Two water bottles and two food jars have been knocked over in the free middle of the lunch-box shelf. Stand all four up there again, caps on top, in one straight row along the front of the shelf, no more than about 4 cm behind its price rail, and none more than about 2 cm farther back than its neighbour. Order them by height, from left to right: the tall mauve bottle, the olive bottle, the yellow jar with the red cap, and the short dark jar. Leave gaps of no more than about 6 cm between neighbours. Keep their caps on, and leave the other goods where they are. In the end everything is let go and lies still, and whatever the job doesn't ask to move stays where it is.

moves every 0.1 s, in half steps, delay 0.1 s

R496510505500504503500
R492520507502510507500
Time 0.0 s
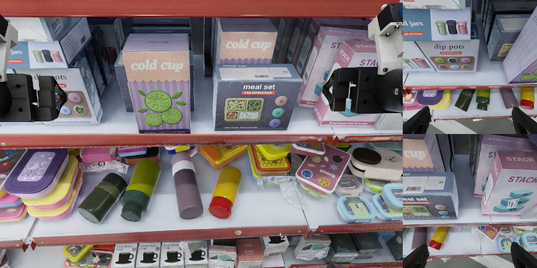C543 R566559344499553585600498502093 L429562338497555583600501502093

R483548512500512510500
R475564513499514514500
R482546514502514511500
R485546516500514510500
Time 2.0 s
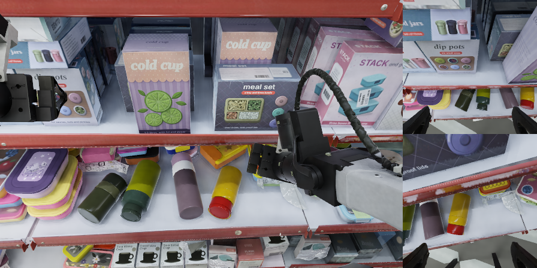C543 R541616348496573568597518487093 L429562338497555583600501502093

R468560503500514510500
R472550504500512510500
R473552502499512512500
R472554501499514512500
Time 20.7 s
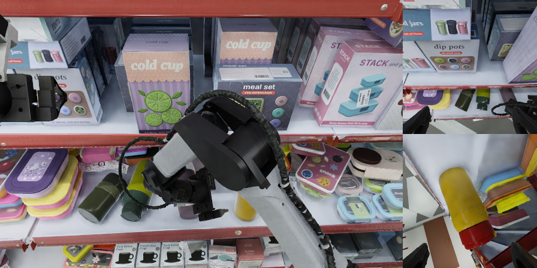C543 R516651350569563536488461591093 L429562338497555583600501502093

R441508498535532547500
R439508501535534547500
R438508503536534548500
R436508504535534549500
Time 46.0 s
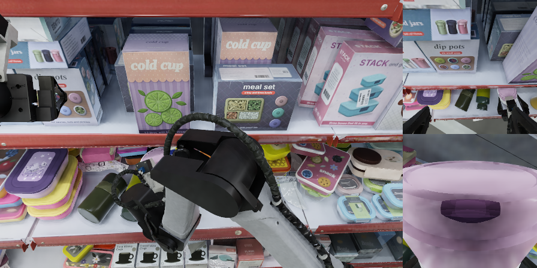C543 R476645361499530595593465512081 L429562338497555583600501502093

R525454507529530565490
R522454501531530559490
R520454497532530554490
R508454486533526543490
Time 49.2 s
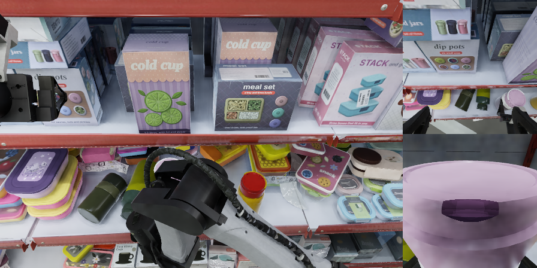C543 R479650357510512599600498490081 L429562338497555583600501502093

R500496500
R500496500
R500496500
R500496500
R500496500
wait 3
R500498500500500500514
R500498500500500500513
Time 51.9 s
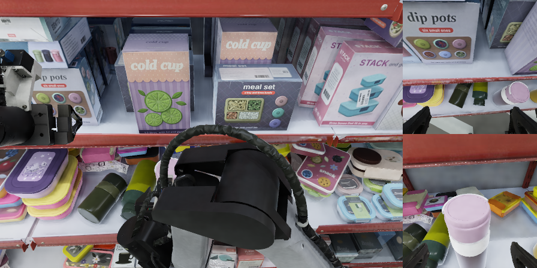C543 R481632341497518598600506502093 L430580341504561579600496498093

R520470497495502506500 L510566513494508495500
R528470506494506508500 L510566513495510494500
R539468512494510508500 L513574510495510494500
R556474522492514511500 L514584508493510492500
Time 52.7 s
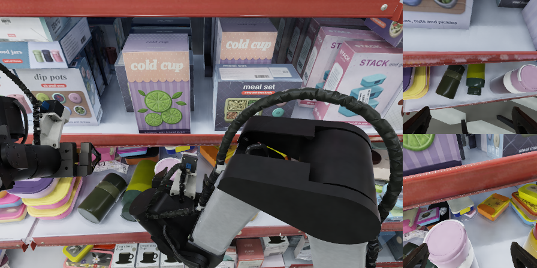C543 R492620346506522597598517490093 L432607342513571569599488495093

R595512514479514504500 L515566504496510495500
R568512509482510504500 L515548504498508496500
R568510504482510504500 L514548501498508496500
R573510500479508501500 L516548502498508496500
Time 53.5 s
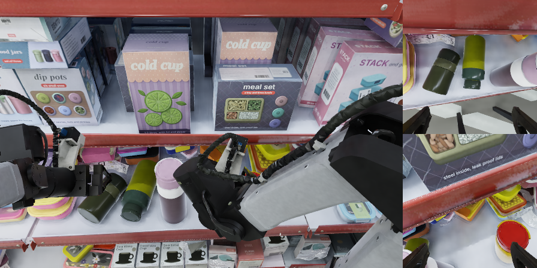C543 R516617350519536591594521473093 L434625341519575563598482492093

R589512485476510502500 L519560495495510494500
R593502488478510503500 L520568490492510494500
R591506484476508502500 L522566491493510492500
R582516482476504499500 L521554496496508495500
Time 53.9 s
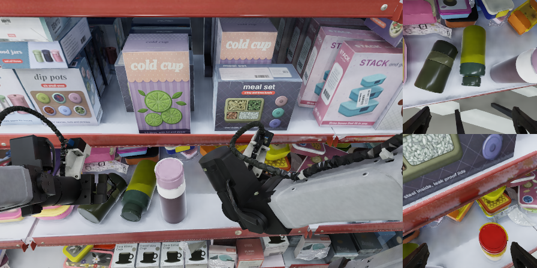C543 R530614350523543587591523465093 L435634340522578559597479492093

R580516481473504499500 L521554496496508495500
R579516479472504501500 L522554497496508495500
R567514481476502502500 L518548496495506494500
R566508483478502503500 L520550497494506495500
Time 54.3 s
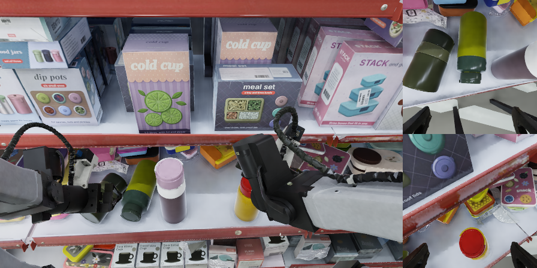C543 R544612349528550582587523456093 L437643340524580555597477490093

R567504485479500504500 L519550502494504495500
R554506488480500503500 L517544501494504495500
R554500491481500505500 L512544507494502498500
R555496494481500508500 L508540519496500502500
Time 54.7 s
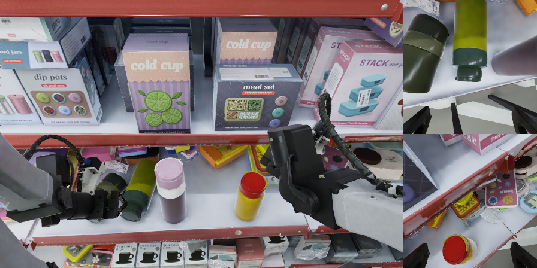C543 R556611347531556577583523449093 L439651339527582551596475489093

R545492497487500507500 L507532520
R546484500490500507500 L505530526499498504500
R547486498488498509500 L503528530501496508500
R564484499487502510500 L507526533503498512500
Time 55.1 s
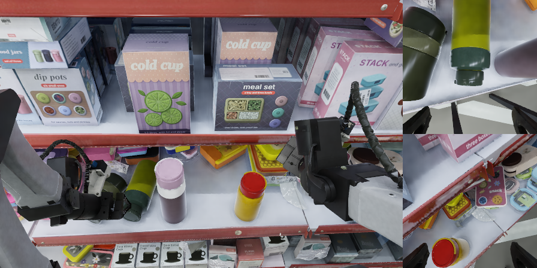C543 R566610347533562571580522444093 L440656342526583549596476489093

R567486498486502512500 L509520534504498518500
R556490500486498512500 L508510536507496520500
R551496499484498511500 L506508535509496522500
R545496497486496512500 L505512526505496519500
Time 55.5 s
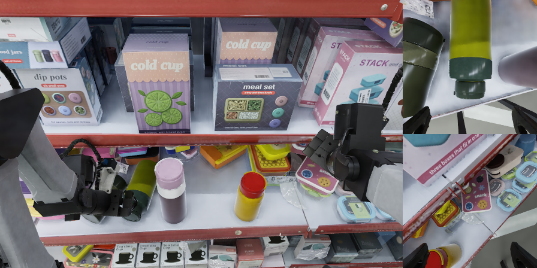C543 R579607346536567565574522436093 L443659347521583551598484486093

R545492497489498512500 L503516520504496518500
R542488497493498510500 L502516514501496516500
R538486499496498509500 L503516510500496513500
R534486498496496509500 L502514507500496510500
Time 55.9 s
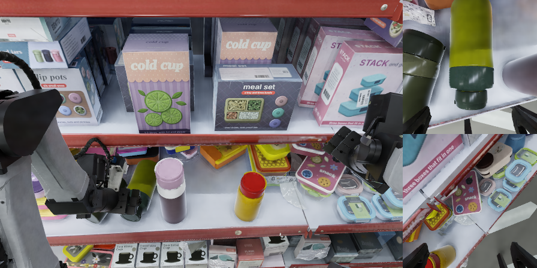C543 R589606344536572560570522432093 L445660350514583553599493485093

R533486500497498508500 L503512502498498509500
R532484501498498506500 L500510500498498506500
R526486502498498506500 L500508500
R516490502499496504500 L498508499
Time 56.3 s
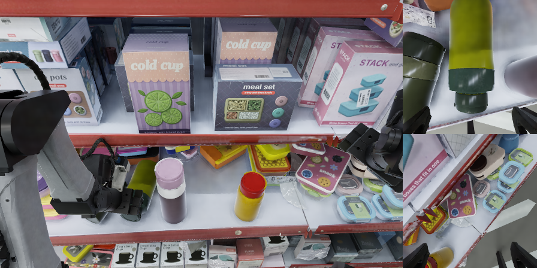C543 R595604343535574558567523429093 L445661350511584554599496485093

R512490504499496504500 L500508497
R510492503 L501508498
R512490504 L501508498
R515488504502498504500 L501508498
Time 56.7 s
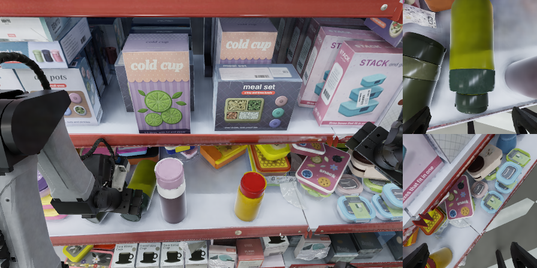C543 R598603343535575557566523429093 L445661350511584554599497485093

R514488505 L500506497
R511488506 L500504497
R508490506503498502500
R506490505
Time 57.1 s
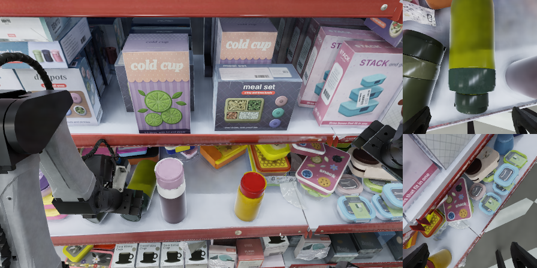C543 R601602342535575556565523428093 L445662350510584553599497486093

R505490506
R502490507
R501492508
R501494506
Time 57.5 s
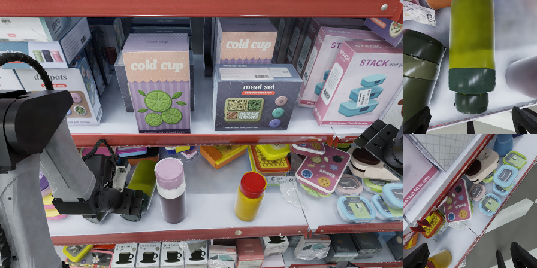C543 R601601342535574557565524428093 L445662350510584553599497486093

R501494506
R501494506
R501496506
R499498504
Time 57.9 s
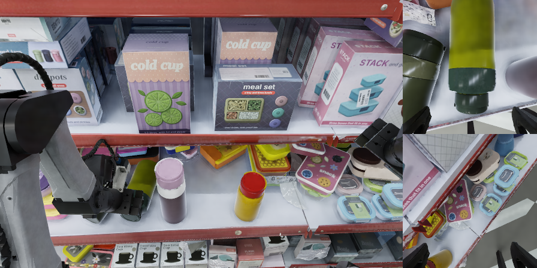C543 R602601343535574557565524429093 L445662350510584553599497486093

hold
hold
hold
L504516511
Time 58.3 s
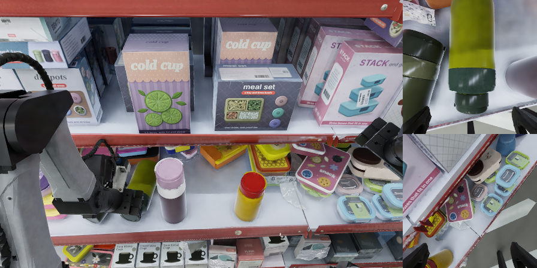C543 R601601343534574558566525429093 L445662350510584553599497486093

L507532523501504498500
L508544529
L507542530
L507534530
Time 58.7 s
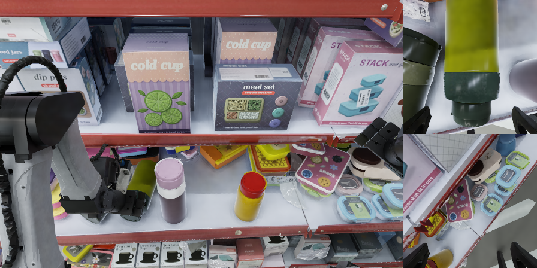C543 R601601343534574558566525429093 L446668352511585551599496485093

L506528532506500499500
L505516524
L503514520
L503514515
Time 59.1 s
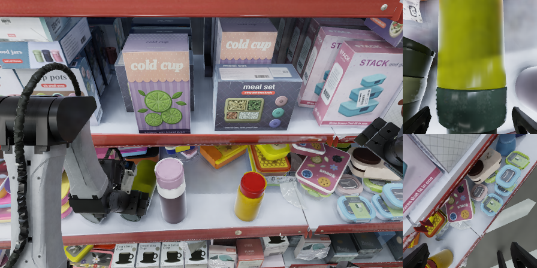C543 R601601343534574558566525429093 L447673356511585552599496485093

L502516511
L501514508
L500512510
L502512511
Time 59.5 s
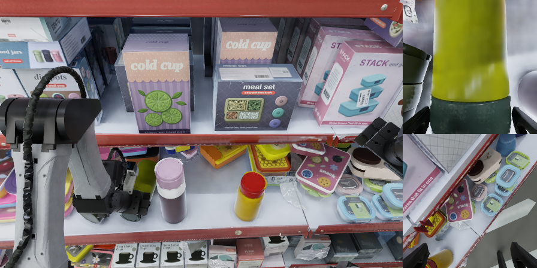C543 R601601343534574558566525429093 L448676358511585552599496485093

L503512510
L502512507
L501510506
L499508504
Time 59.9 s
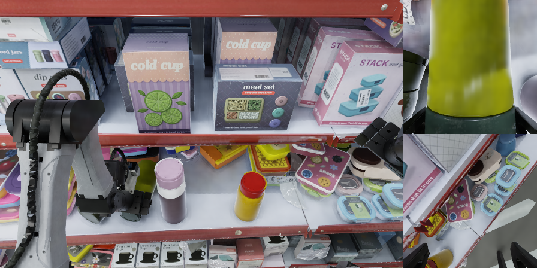C543 R601601343534574558566525429093 L448678359512584552599496485093

L499504502
hold
hold
hold
L498502499500500500475
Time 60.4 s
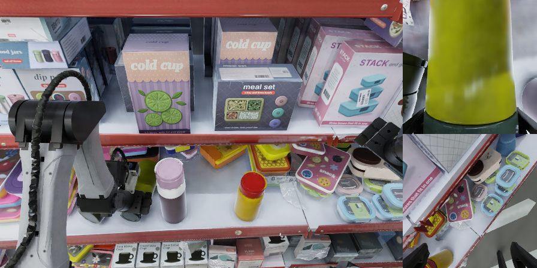C543 R601601343534574558566525429093 L448679360512584553599496485093

L500502497499500502475
L500502497499500502479
L500502497499500502479
L500502497500500500479
L503468502504506498490
L507436508508510493490
L503416492508514493490
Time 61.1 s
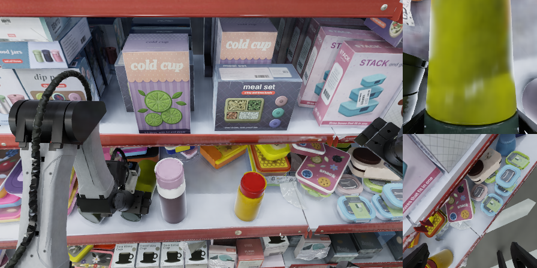C543 R601601343534574558566525429093 L448678359511584552599496485089

L504400488509520494490
L492402481513520510490
L481412468510520523490
L476432456503522535490
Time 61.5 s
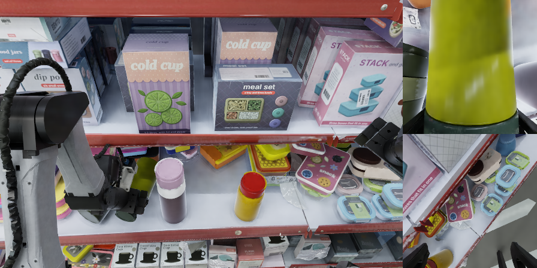C543 R601601343534574558566525429093 L448668354514585551598497478089

L468446453499522544490
L466454456495522549490
L464458455493522552490
L462456454488524552490
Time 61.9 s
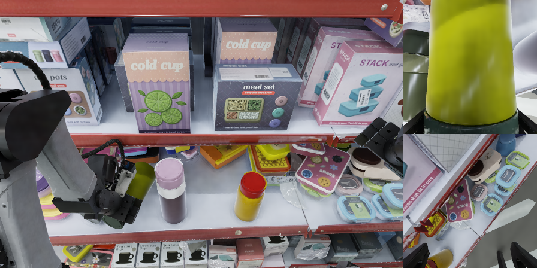C543 R601601343534574558566525429093 L443661345501588547594515469089

L460456454487522550490
L456452452484524551490
L459452448481524551490
L462446444478526549490
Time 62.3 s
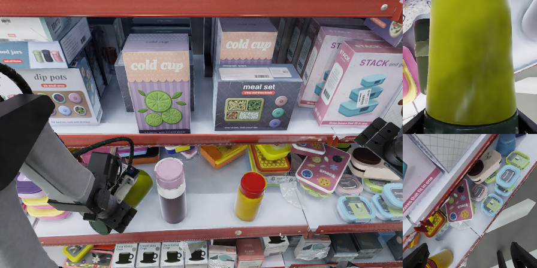C543 R601601343534574558566525429093 L439656338486590540584533456089

L467442445476526547490
L474434442476528545490
L478428443476528545490
L487424445476530542490
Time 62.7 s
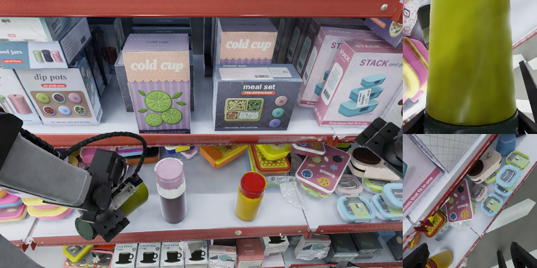C543 R601601343534574558566525429093 L436648329472590533568543441089

L493418447476532542490
L502416451480532540490
L506414452481532538490
L511416456484532538490
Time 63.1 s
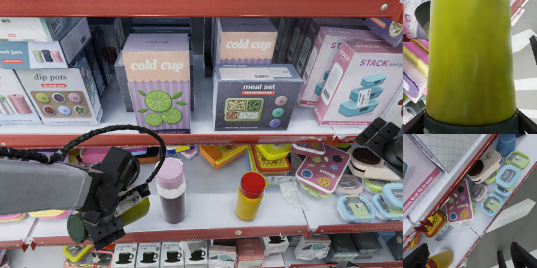C543 R601601343534574558566525429093 L439638322463588530548545425089

L512418461486530535490
L515426467485528536490
L517432471486528537490
L526434479489530537490
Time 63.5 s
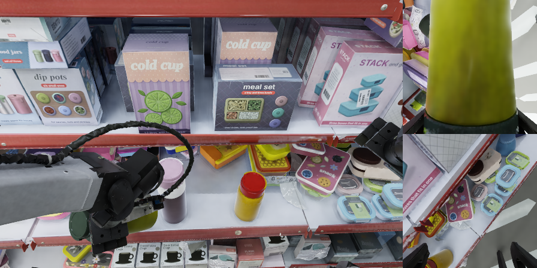C543 R601601343534574558566525429093 L446629318458585531524544413089

L529436485491530536490
L534438495493532535490
L539442502496532535490
L544448511496536535490
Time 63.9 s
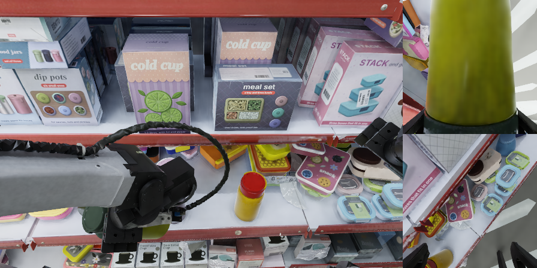C543 R601601343534574558566525429093 L455623316454581535500540408089

L549454518495538536490
L553458526496540538490
L559462532496542538490
L538466526499534532490
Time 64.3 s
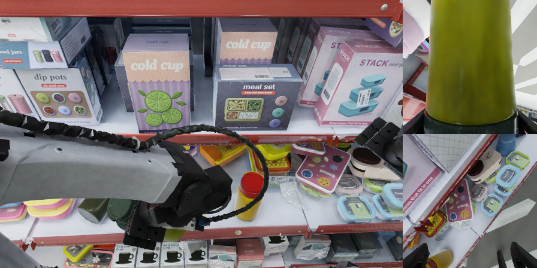C543 R601601343534574558566525429093 L468621319452577542477535409089

L537470531501532528490
L542474534504534528490
L549476538504534528490
L557482544505538526490
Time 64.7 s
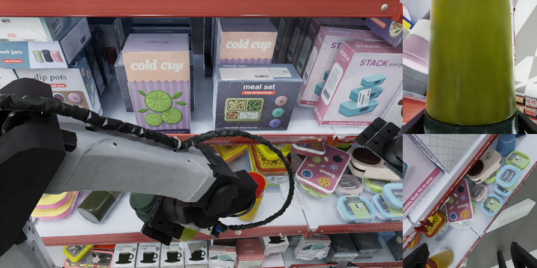C543 R601601343534574558566525429093 L478621323452573548460530414089

L559482548505540526490
L552482544505536526490
L556484548507538528490
L558488552507540528490
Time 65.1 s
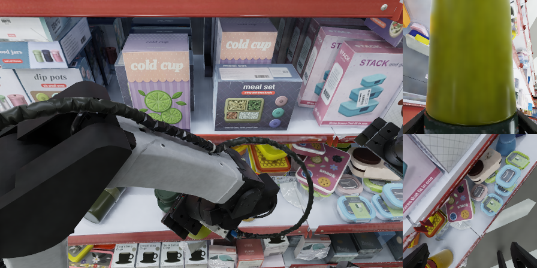C543 R601601343534574558566525429093 L488623329454570555443525422089

L551486549508536526490
L554488554508536526490
L555490560509538527490
L547486554512532524490
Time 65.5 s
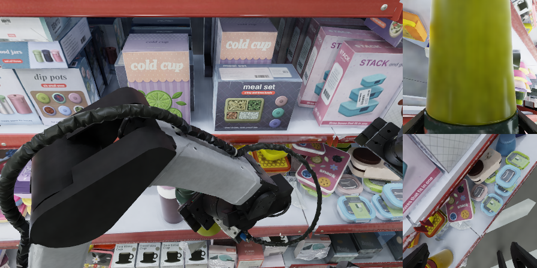C543 R601601343534574558566525429093 L498627335459566562429519432089

L544490561512532524490
L542490570512532527490
L532484560513526523490
L526486568514524521490
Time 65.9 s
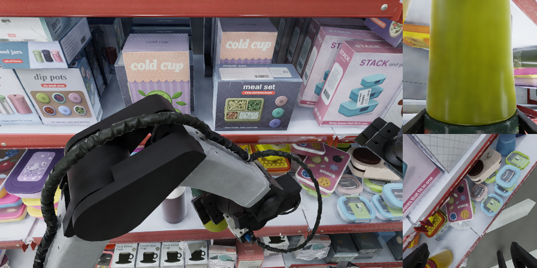C543 R601601343534574558566525429093 L506632341464563569418513445089

L521488574515524524490
L514498581515524524490
L505510579513522525490
L495510572514518521490
